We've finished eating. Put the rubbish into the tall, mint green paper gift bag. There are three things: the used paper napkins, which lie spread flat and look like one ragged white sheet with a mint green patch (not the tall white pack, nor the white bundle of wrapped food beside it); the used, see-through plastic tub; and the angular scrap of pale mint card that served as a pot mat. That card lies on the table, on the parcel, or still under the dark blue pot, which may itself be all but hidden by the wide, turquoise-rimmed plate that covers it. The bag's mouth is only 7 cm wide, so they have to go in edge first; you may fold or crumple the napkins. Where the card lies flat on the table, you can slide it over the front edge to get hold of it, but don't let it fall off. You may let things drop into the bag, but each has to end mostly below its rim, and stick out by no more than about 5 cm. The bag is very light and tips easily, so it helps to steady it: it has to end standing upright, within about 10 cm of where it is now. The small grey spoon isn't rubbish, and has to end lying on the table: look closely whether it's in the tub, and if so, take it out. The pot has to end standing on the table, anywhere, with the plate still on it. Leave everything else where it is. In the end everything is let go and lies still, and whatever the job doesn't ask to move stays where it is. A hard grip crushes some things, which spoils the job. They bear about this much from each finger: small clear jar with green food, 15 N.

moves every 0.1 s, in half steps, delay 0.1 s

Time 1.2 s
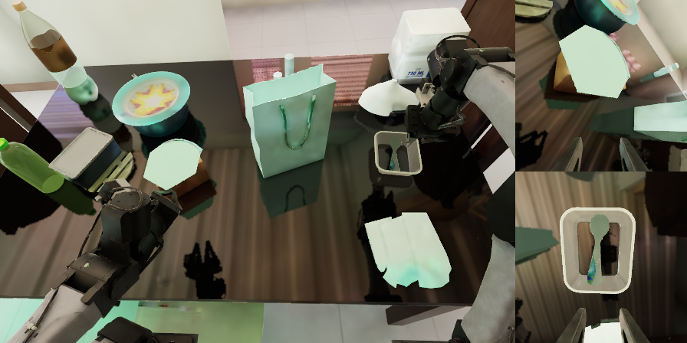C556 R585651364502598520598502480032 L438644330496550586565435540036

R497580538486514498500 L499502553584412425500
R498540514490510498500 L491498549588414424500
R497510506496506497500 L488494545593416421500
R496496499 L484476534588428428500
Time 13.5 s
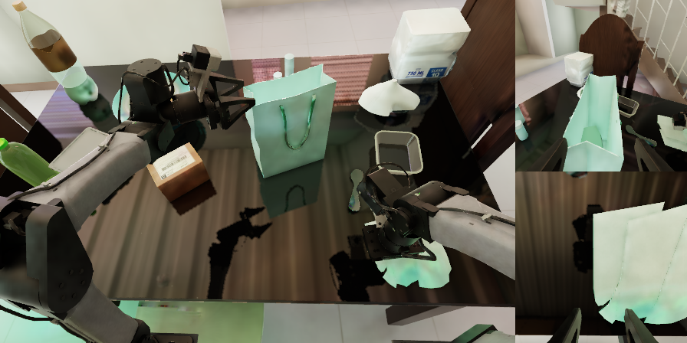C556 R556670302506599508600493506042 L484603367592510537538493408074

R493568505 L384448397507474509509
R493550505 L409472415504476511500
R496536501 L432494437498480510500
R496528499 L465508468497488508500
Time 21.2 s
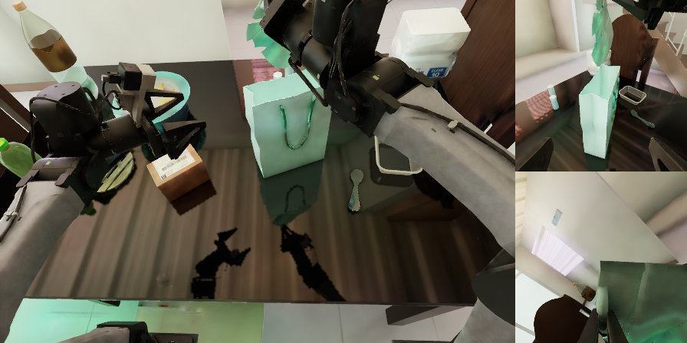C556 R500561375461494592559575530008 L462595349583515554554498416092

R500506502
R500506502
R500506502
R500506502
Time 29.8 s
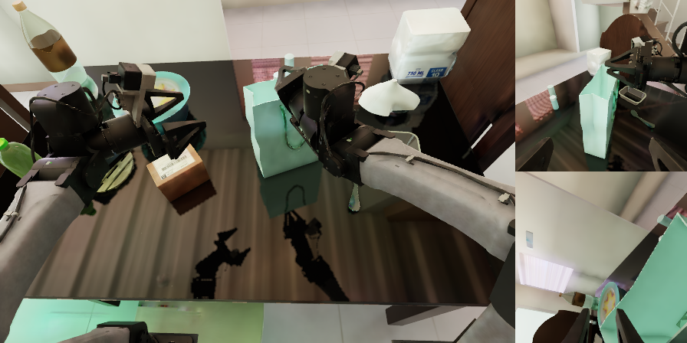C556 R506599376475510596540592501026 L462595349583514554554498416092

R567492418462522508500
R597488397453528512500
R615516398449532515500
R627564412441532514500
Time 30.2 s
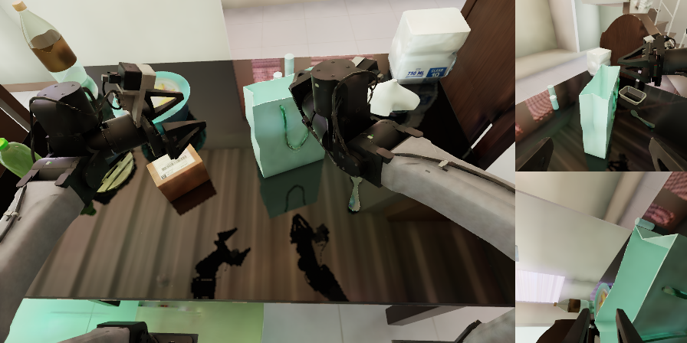C556 R515598368484523596534592484026 L462595349583514554554498416092

R633610426433534511500
R642632433429534510500
R636626428431532512500
R625612422434528517500
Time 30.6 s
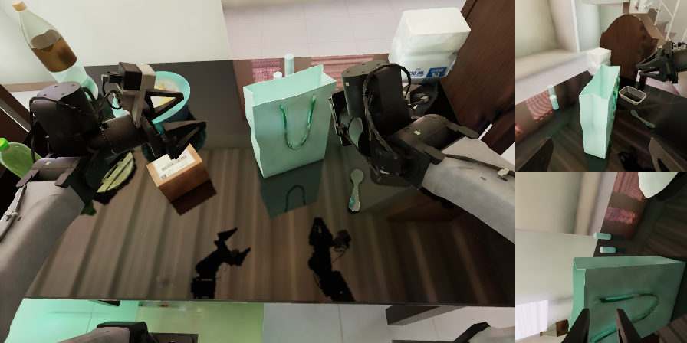C556 R536610361499548588522585453026 L462595349583514554554498416092

R615606425436526519500
R608610427435526521500
R601618432433524521500
R596626438433524521500
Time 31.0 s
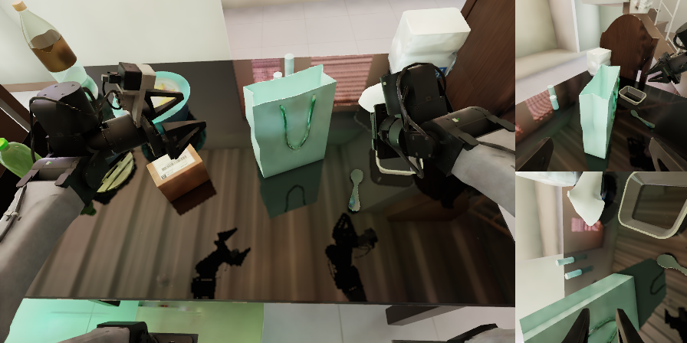C556 R557625356509570570504570429026 L462595349583514554554498416092

R587640444431522521500
R580646447429520522500
R554638459444514519500
R531624471458508517500
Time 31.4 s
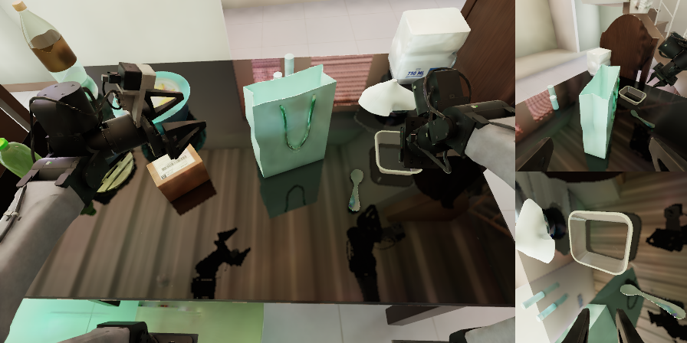C556 R577648352512590542483544412026 L462595349583514554554498416092

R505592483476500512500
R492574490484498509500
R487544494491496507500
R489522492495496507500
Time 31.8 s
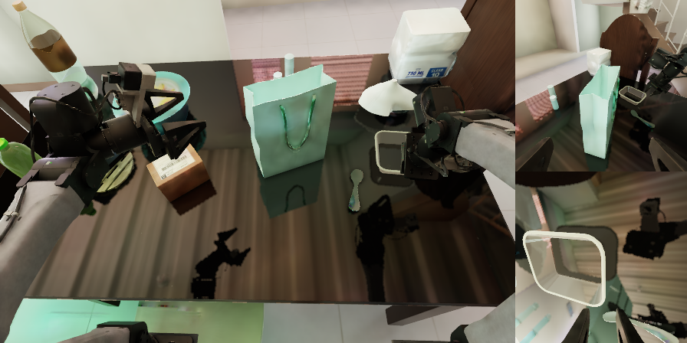C556 R579659352510593534480536409026 L462595349583514554554498416092

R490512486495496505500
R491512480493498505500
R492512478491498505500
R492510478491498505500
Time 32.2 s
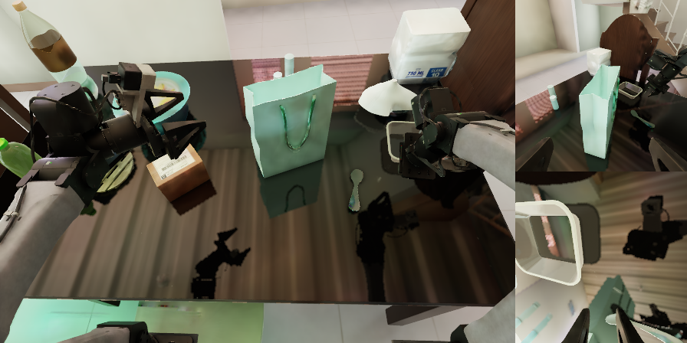C556 R579660353510593536480537409026 L462595349583514554554498416092

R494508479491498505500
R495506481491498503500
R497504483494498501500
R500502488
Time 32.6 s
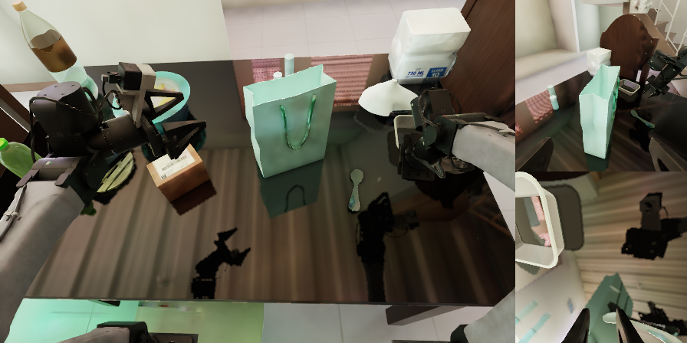C556 R578661352508593535480536409026 L462595349583514554554498416092

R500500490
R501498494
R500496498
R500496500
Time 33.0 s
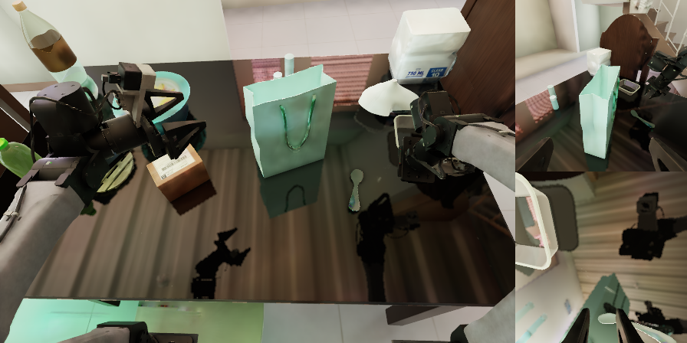C556 R578662351507594533480533408026 L462595349583514554554498416092

R500496500
R502494500
R502494500
R502494502
R502494502
R500494502
R502494502
R516494515
R529496529
R550496549
R561498569
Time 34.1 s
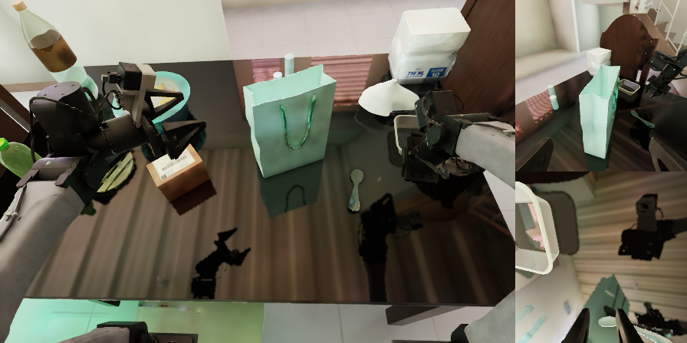C556 R582660352508594533480534408026 L462595349583514554554498416092

R564512574
R563524570494494501500
R547524555493492503500
R533522544493492503500
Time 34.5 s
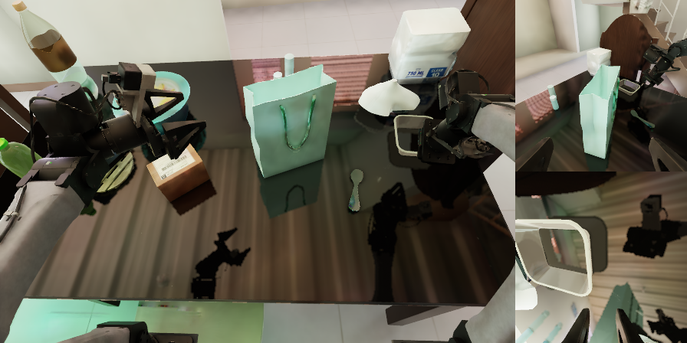C556 R593659363509593535479536409026 L462595349583514554554498416092

R514522527493494503500
R501522516493494503500
R496524510493496503500
R496524510495498503500
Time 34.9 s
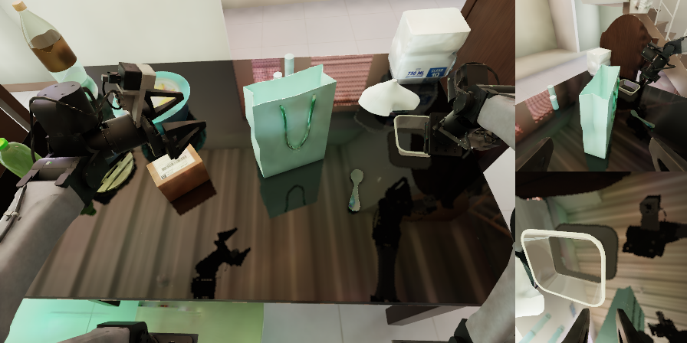C556 R596659366508594534481535408026 L462595349583514554554498416092

R498522512
R498522514
R498520510
R499512508
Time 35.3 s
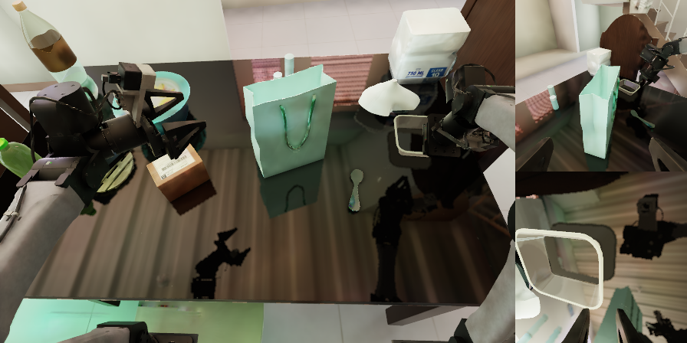C556 R596661366507594533481533408026 L462595349583514554554498416092

R499502504
R499496504
hold
hold
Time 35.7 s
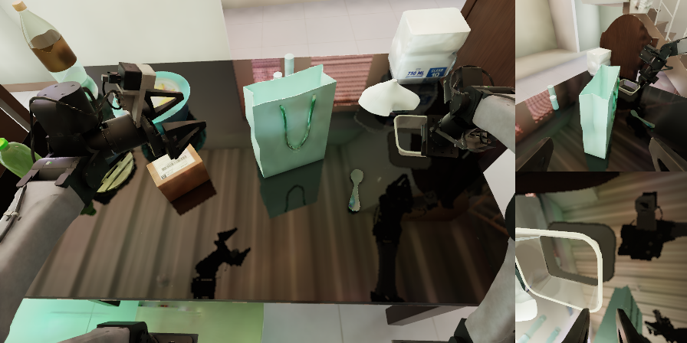C556 R596663367507595532481533407026 L462595349583514554554498416092

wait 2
R502522511
R505546519
R506560525500498500495
R507560530502498498495
R507548532506498499495
R508540534509500497495
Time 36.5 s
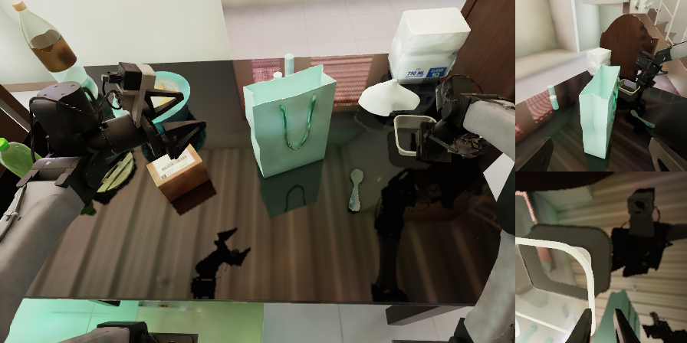C556 R596671369506595529482530406021 L462595349583514554554498416092

R506534523506500499495
R506534513
R503524505502500500495
R505512507504500499495
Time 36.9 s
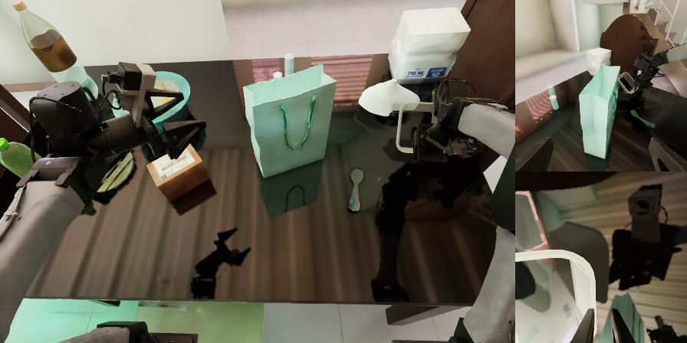C556 R596675371506595530482531407016 L462595349583514554554498416092

R505508505504500499495
R504510503502500498495
R502510500500500500495
R501510496500500500495
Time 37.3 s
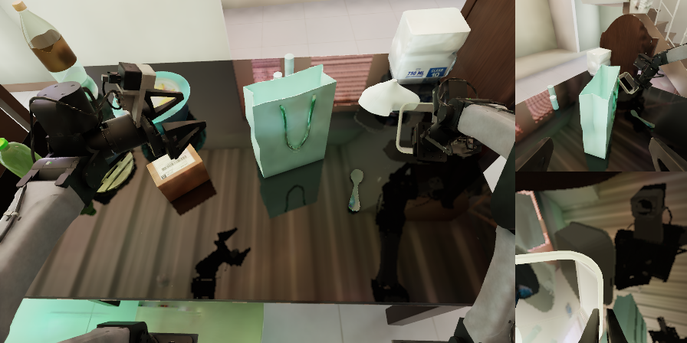C556 R597675372506594532482533407006 L462595349583514554554498416092

R501508496
R501508494
R499508492
R498508489
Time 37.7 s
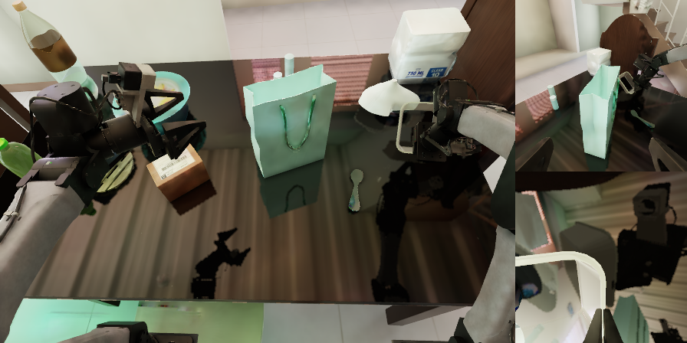C556 R597675373507594534482535408002 L462595349583514554554498416092

R498506489494500501508
R498506489
R498506489
R499504494
R499504494
R499504494
R499504494
R499504494
R499504494
R499504494
R499504494
R499504494
R499504494
R499504496
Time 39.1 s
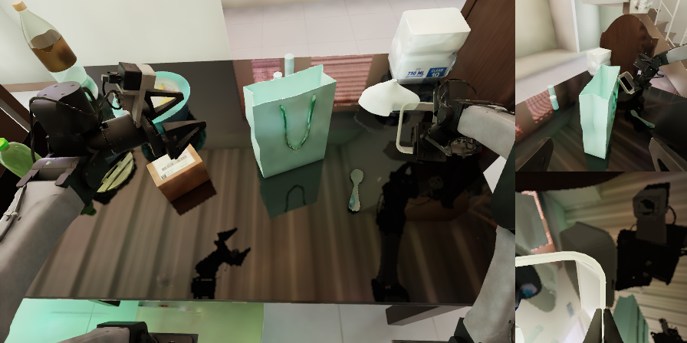C556 R597675373507594534482535408003 L462595349583514554554498416092

R499504496
R500504498
R500504498
R500504498
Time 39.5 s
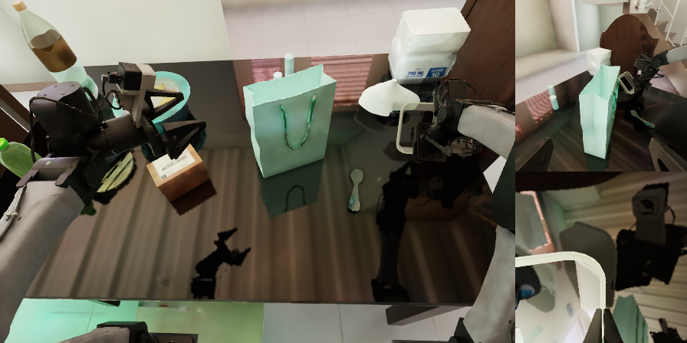C556 R597675373507594533482534408003 L462595349583514554554498416092

hold
hold
hold
hold
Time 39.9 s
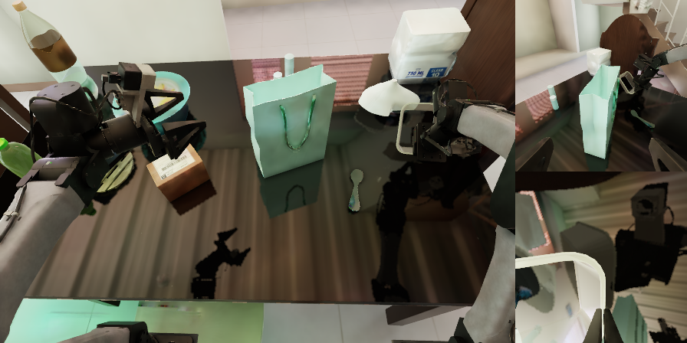C556 R597675372507594533482533407003 L462595349583514554554498416092

hold
hold
hold
R500496502
